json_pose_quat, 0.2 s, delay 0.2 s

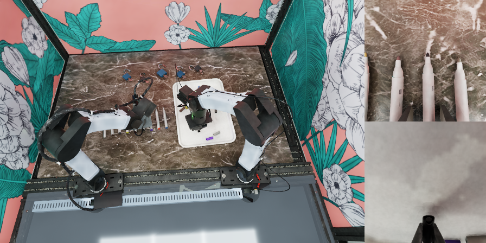R 220 -127 31, -3 -2 -100, 27 -96 1, 11. L 285 136 14, 50 8 -86, 14 -99 0, 30. Camera -193 -45 888, 47 -1 -88, -6 -100 -2
{"right": {"position": [0.220, -0.127, 0.031], "rotation": [0.006, 0.990, 0.137, -0.014], "gripper": 0.011}, "left": {"position": [0.285, 0.136, 0.014], "rotation": [0.020, -0.963, -0.069, -0.261], "gripper": 0.030}}

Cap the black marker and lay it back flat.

{"right": {"position": [0.222, -0.127, 0.060], "rotation": [0.006, 0.991, 0.132, -0.007], "gripper": 0.000}, "left": {"position": [0.284, 0.135, 0.010], "rotation": [0.020, -0.964, -0.066, -0.256]}}
